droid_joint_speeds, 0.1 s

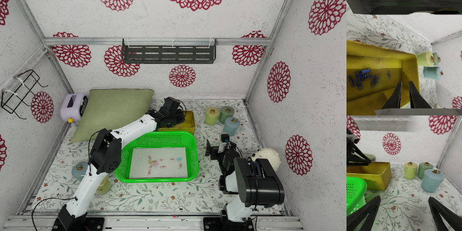R joints -2 91 8 72 -7 -1, 352 -299 116, 98 8 -17, 8 -100 0, 93. L joints -41 141 124 -25 -1 -53, 495 -126 125, 59 -48 -66, 0 -81 59, 18. Camera -143 -77 861, 67 0 -75, 0 -100 1

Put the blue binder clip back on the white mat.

[0.00, 0.00, 0.00, 0.00, 0.00, 0.00, 0.00, -0.01, 0.00, 0.00, -0.02, 0.00, 0.00, 0.81]
